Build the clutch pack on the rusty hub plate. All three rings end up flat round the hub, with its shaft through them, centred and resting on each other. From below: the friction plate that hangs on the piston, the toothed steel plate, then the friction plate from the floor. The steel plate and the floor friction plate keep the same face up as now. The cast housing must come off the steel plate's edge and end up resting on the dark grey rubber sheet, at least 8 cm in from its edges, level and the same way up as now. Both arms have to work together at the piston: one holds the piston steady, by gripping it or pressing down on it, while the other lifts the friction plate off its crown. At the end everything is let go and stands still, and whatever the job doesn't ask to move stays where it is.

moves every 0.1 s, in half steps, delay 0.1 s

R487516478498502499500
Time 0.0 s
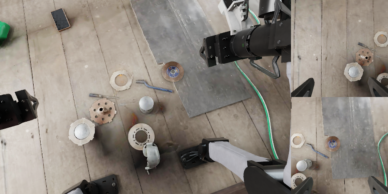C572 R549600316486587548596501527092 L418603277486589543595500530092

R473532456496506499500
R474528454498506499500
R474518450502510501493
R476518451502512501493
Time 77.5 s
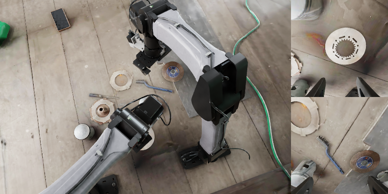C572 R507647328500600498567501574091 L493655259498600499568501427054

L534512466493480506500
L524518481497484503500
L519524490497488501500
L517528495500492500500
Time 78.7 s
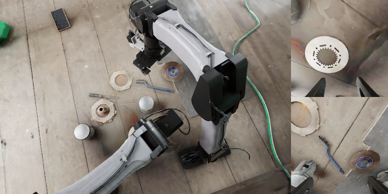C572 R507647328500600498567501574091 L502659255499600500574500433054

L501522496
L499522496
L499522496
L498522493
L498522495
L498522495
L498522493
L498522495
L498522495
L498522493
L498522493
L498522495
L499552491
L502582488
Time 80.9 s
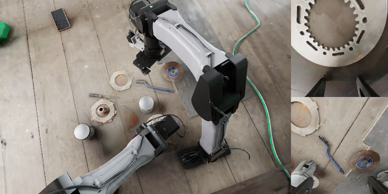C572 R507647328500600498567501574091 L503674254499600500574500433054

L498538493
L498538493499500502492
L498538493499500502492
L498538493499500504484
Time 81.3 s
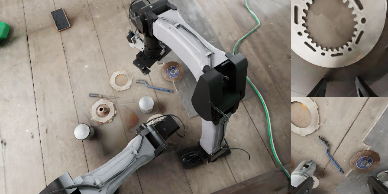C572 R507647328500600498567501574091 L503674254500600499574499433044

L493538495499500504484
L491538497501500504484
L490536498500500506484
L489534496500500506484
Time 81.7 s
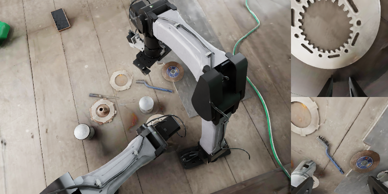C572 R507647328500600498567501574091 L504674254501600499574498433023

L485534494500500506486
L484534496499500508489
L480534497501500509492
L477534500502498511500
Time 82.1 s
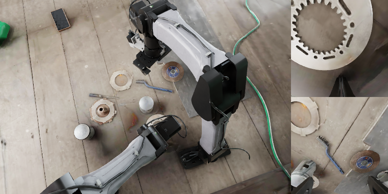C572 R507647328500600498567501574091 L506674253504600497573496432000

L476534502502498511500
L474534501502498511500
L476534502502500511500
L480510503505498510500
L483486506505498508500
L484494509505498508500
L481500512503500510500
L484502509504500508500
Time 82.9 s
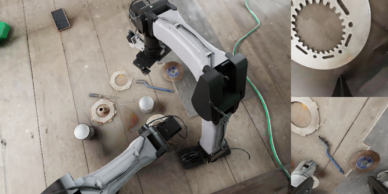C572 R507647328500600498567501574091 L506674253503600498573496432000

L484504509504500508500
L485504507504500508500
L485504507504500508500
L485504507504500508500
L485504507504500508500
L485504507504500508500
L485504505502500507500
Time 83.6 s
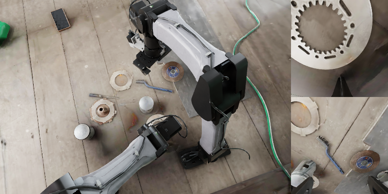C572 R507647328500600498567501574091 L505674254502600499574498432000

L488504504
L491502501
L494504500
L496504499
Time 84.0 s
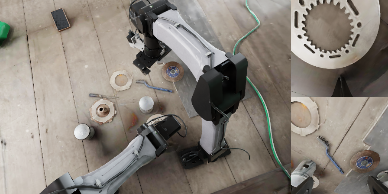C572 R507647328500600498567501574091 L504674254500600499574500433000

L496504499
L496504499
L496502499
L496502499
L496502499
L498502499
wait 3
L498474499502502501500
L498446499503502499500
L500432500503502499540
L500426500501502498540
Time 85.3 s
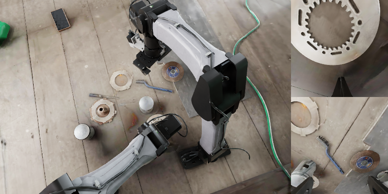C572 R507647328500600498567501574091 L504669255499600499574500433028

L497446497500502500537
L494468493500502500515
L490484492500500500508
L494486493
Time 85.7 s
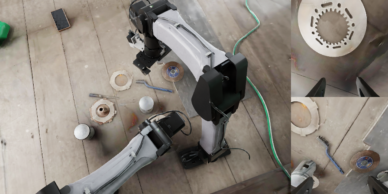C572 R507647328500600498567501574091 L504665255498600498574500433053

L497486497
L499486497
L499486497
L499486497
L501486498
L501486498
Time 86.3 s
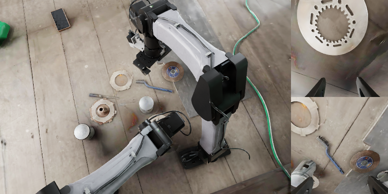C572 R507647328500600498567501574091 L504665255498600498574500433053

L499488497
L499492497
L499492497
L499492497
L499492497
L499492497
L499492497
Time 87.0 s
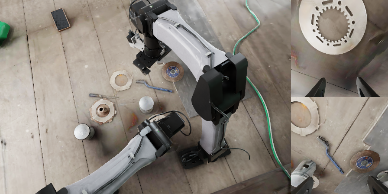C572 R507647328500600498567501574091 L504664255499600499574500433053

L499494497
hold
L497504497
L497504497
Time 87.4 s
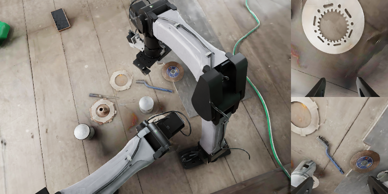C572 R507647328501600498567501574091 L504663255500600500574500433053

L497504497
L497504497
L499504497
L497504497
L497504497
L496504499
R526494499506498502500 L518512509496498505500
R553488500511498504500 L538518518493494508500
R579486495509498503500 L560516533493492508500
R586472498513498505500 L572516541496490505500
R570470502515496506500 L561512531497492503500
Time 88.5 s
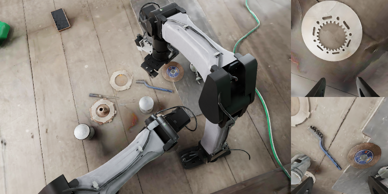C572 R518649326501600496569502572091 L511664260498600498575501434053

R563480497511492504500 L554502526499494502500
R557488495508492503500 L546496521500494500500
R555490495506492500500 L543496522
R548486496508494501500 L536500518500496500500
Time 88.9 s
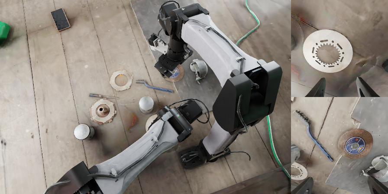C572 R529648324501600495569503572091 L518661264500600500577500436053

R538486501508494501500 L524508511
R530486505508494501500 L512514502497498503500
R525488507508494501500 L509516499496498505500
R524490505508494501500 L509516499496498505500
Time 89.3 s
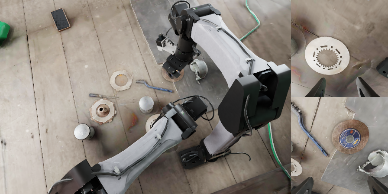C572 R534648324501600495568503573091 L520660265501600501577500436053

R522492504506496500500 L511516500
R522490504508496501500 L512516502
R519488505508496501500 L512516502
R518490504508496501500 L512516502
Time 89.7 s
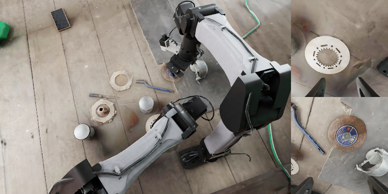C572 R537649325501600494568503573091 L520660265500600500577500436053

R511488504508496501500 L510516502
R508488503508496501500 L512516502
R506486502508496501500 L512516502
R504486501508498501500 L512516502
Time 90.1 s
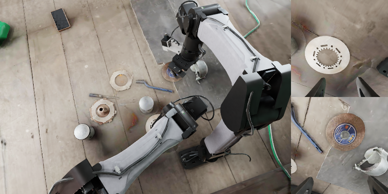C572 R538649325501600494568504574091 L520660265500600500577500436053

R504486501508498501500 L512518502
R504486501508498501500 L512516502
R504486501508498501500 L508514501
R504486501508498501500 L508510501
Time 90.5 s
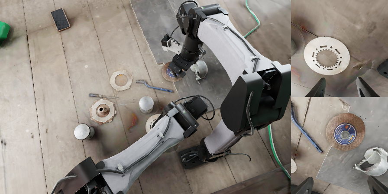C572 R538649325501600494568504574091 L520661265499600499577500436053

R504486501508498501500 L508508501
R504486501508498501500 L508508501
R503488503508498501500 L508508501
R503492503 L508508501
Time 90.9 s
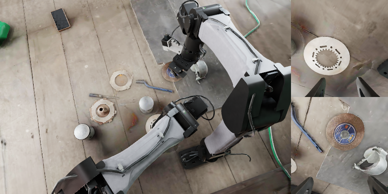C572 R538647325500600497567502574091 L520661265499600500577500436053

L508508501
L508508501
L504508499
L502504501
